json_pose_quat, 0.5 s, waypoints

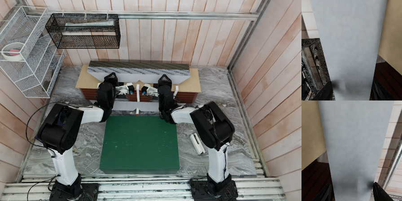R 504 -106 158, 99 -6 -15, 15 1 99, 65. L 520 160 160, 98 -6 -17, -17 3 -99, 59. Camera -123 -11 898, 56 -2 -83, -2 -100 1
{"right": {"position": [0.504, -0.106, 0.158], "rotation": [0.479, 0.547, 0.527, 0.440], "gripper": 0.065}, "left": {"position": [0.520, 0.160, 0.160], "rotation": [0.447, -0.519, 0.562, -0.464], "gripper": 0.059}}

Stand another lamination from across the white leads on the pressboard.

{"right": {"position": [0.504, -0.106, 0.159], "rotation": [0.477, 0.550, 0.521, 0.446], "gripper": 0.059}, "left": {"rotation": [0.447, -0.518, 0.561, -0.465], "gripper": 0.058}}
